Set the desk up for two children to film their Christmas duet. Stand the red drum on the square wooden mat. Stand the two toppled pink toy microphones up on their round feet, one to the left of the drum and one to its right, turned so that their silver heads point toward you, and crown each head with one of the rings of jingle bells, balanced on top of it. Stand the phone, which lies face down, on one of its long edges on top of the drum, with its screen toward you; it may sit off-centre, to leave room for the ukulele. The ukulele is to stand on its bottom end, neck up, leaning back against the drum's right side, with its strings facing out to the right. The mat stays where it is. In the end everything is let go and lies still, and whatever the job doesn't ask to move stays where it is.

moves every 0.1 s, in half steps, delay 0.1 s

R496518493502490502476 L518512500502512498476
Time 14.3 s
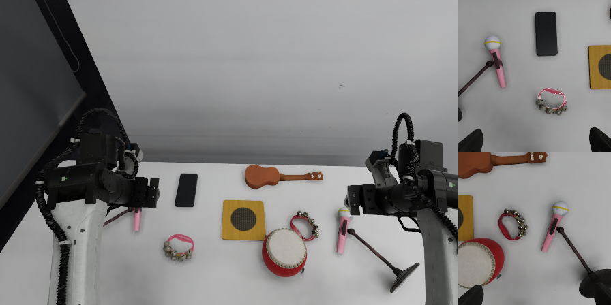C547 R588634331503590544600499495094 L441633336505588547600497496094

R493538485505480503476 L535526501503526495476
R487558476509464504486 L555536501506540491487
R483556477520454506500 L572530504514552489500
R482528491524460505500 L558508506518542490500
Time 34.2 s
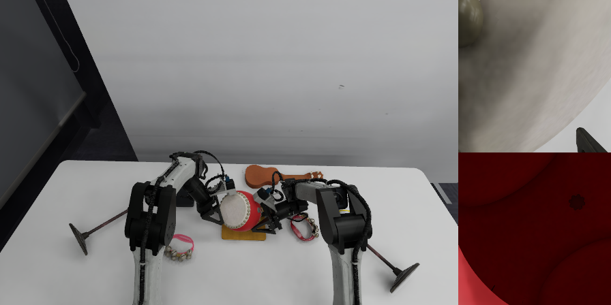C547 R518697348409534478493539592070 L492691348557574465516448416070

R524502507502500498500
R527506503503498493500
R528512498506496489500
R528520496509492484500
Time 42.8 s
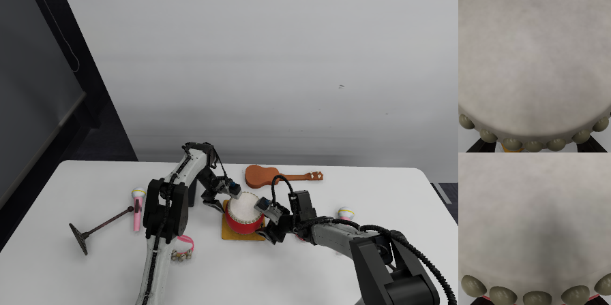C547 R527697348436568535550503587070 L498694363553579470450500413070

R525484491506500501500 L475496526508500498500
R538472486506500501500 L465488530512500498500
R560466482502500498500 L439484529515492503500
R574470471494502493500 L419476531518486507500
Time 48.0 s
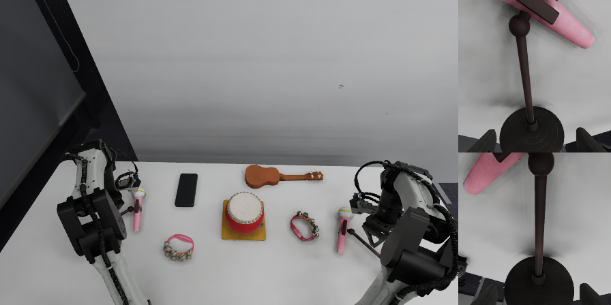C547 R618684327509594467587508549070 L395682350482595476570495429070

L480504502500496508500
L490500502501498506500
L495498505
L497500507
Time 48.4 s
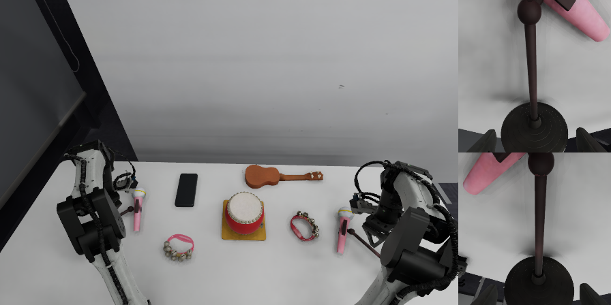C547 R618684327509594467587508549070 L392683349479594474572497430070

L499500506
L499500506
L499500506
L499500506
L501500504
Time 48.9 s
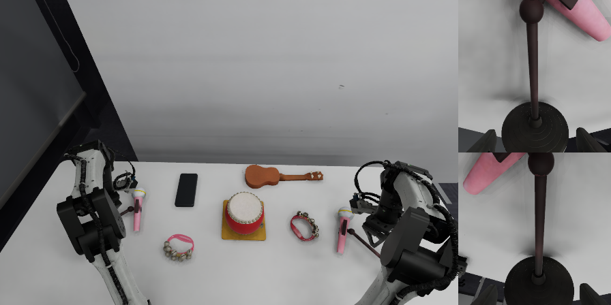C547 R618684327509594467587508549070 L392683349478594474572498430070

hold
hold
hold
hold
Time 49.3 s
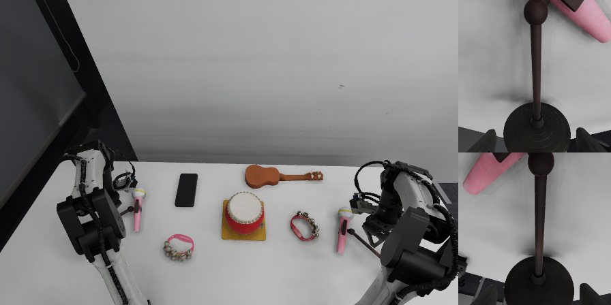C547 R618684327509594467587508549070 L392683350478594475572499430070

hold
R504514497500500500480 L499514494500500498480
R507526493500500500480 L494528491500500498480
R509548486500500500489 L489548484500498498489
R512562477 L482552481
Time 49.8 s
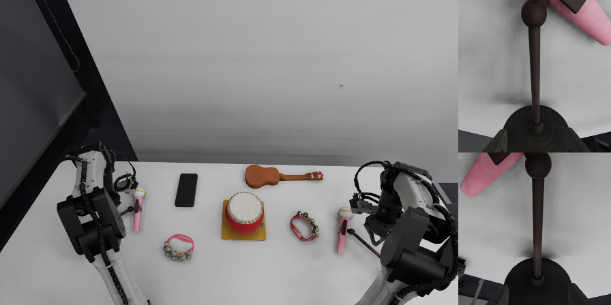C547 R618685327509594468587508548051 L392686349478594474572497431051

R512556479 L481542488
R514548487 L482532493507502503500
R513540491 L485524499507504503500
R510538490 L487520498507504503500
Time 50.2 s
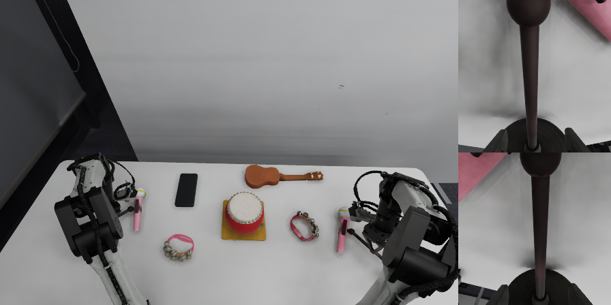C547 R619693324508594467588509547051 L390695346480594472574496432051

R510534488 L485510499507504503500
R508526490 L487504498507504503500
R508522490 L489500498
R506522489 L491500498
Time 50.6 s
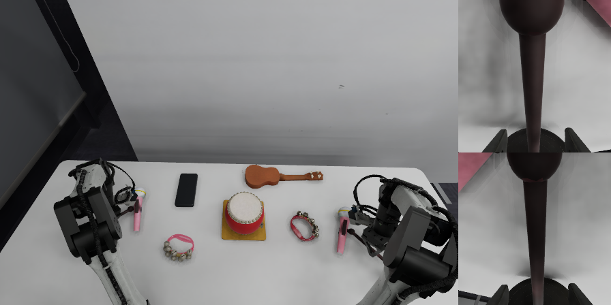C547 R620697323509594468588508547051 L389699345479594473573497432051

R505526485 L491500498
R505528483 L491502494
R505524485 L493500493
R503518487 L493496495
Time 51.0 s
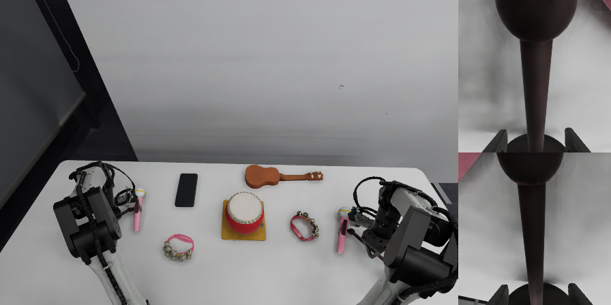C547 R620699322509595469588507547051 L388701345479594474573497432051

R504514489 L496488499
R504510489 L496486499
R502510487 L497486496
R502510487 L497486496
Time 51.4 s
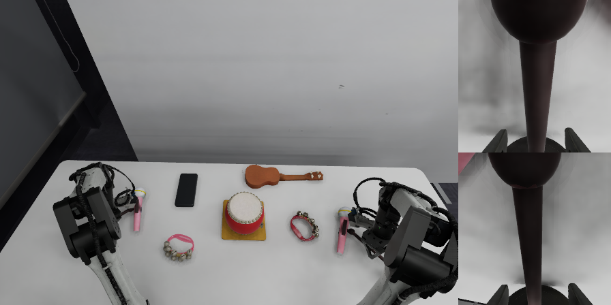C547 R620700322509595469588507547051 L388702345479594474573498432051

R502508487 L497486496
R503506493 L498486498
R503502495 L498490500
hold
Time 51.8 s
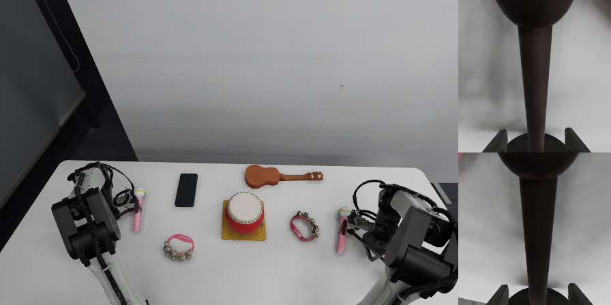C547 R620701321509594468587509548051 L387701345478595476572499431051

hold
hold
hold
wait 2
R498498500500502500460 L500502498498498498460
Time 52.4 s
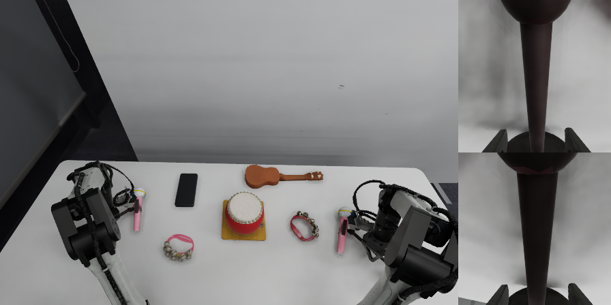C547 R621701321509594468587508549051 L387700345478595476572499431051

R500498500500502500460 L500502498498498498460
R500498500500502500467 L500502498498498498468
R500498500500502500488 L500502498498500498488
R500498500500502500490 L500502500498500498490
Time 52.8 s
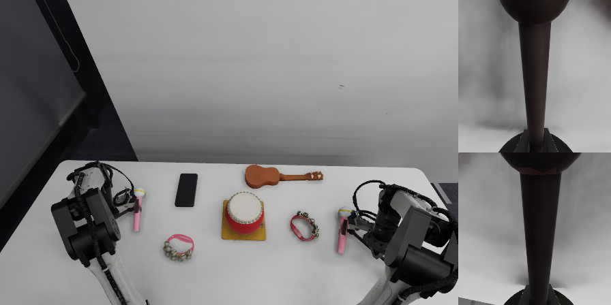C547 R621701321509594467587508549011 L387700345478595476572499431011

R500498500500502500490 L500502500498500498490
R500498500500502500490 L500502498498500500490
R498476502 L502480498500498500490
R498452502502502500490 L504458497
R494424509511510496490 L510426500509492502490
R491400518520518490490 L516402501519486504490
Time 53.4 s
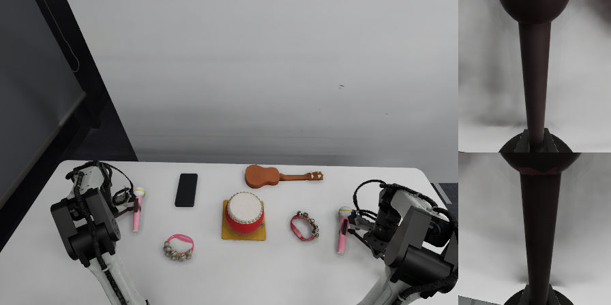C547 R621700321509594467587508548011 L387698345478595476572499431011

R484400524532528485490 L527398501530478508490
R480406531539532482490 L534396505543472510490
R476424533543536483490 L540412508547468511490
R471438539546536485490 L545434509549466508490
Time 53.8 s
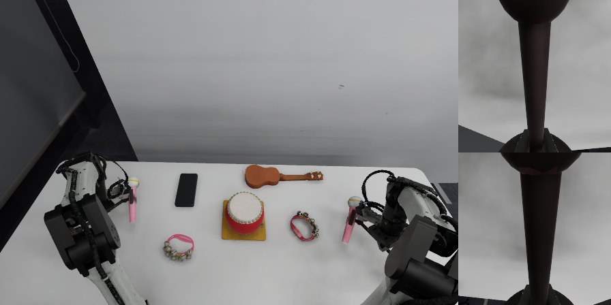C547 R622689323515596477592495538011 L388684344475596484578510438011

R468450543548536484490 L541450520551466508490
R474456550552536483490 L537454533555468511490
R477458558555536481490 L537452541560468512490
R482456561559536480490 L534450546564468513490
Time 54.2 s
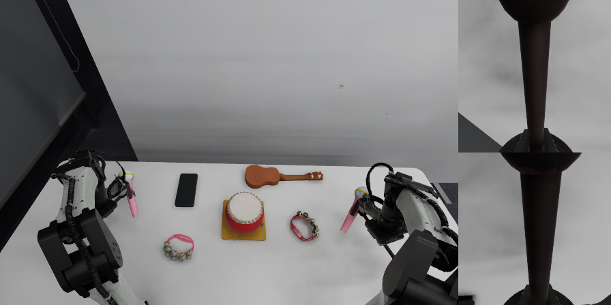C547 R618684326520597488596483521011 L394678340473596495586522454011

R485458564561536477490 L531452551566466513490
R487456566565536477490 L527454552566466513490
R489458568567536476490 L525458554566466513490
R496456568566536474490 L523460554568466515490
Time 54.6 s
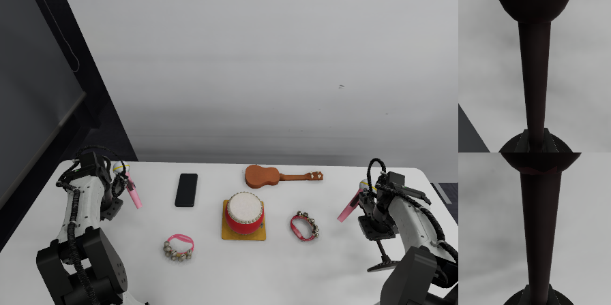C547 R614682330527596503596473502011 L399673341467594509590534474011

R500454569567536470490 L524462556570466514490
R504452571567536470490 L518460558571466516490
R504452571569536470490 L512458559571464518490
R507448572571538469490 L510458559573464520490
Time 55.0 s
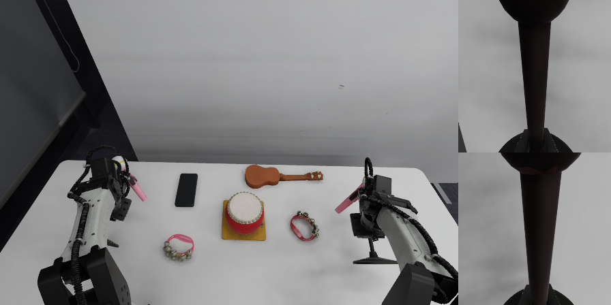C547 R611682334537591516592465483011 L405673343462590523591541494011

R509444572575538468490 L510456557573462520490
R507442572575538468490 L510452557575462519490
R509438572577538468490 L508450558577462519490
R507436574579538468490 L507450556580462520490
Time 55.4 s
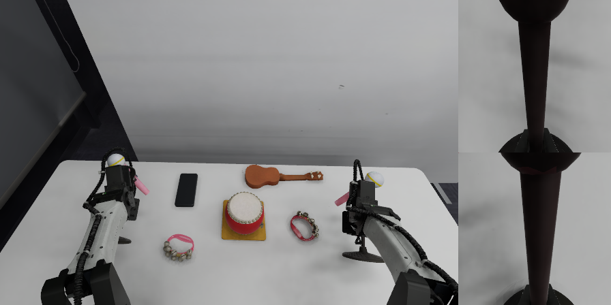C547 R609683338550582526584460464011 L408675345452581533588545516011

R507434572581540469490 L509450553579460519490
R506436570582540471490 L509450553581460518490
R504440569582540471490 L511448553583460518490
R503448565578540472490 L510450549585460517490
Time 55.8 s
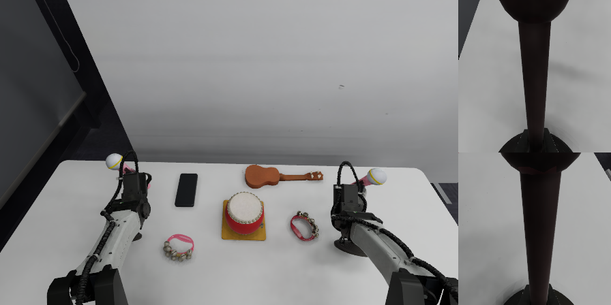C547 R608681344564568536573461444011 L412677348441570540581546537011

R500454561576540474490 L514452546585458517490
R500452559578540474490 L513456544585458517490
R497454554581540475490 L515468542583458516490
R494460548579540476490 L515478536580458514490
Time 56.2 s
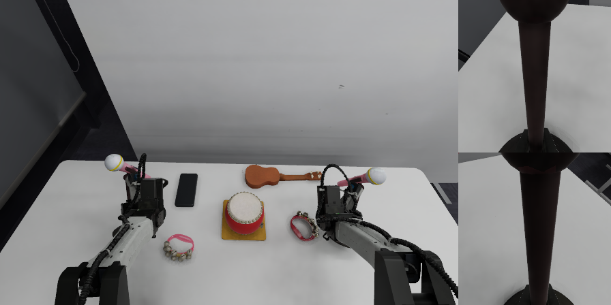C547 R607682350577550539559467426011 L415677352430554546570540559011

R493464544577538478490 L518480529580458514490
R490468541576536480490 L520478527580460514490
R493466534563528487490 L512472518569468510490
R490466533555522491490 L511472512565470509490
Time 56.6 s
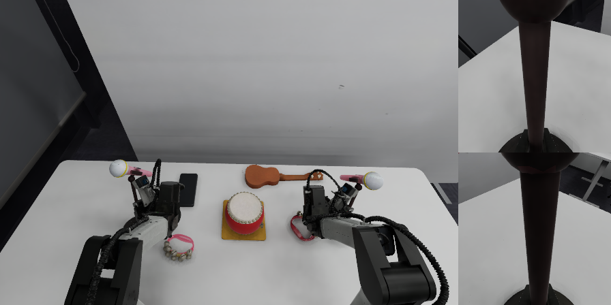C547 R606682355588531536543481412011 L419680356420539546558530576011

R490466531547518492490 L510472508561472508490
R488466531545516491490 L514480509557474507490
R487466527541514492490 L516484507550478506490
R488464523536510495490 L514478507550480504490
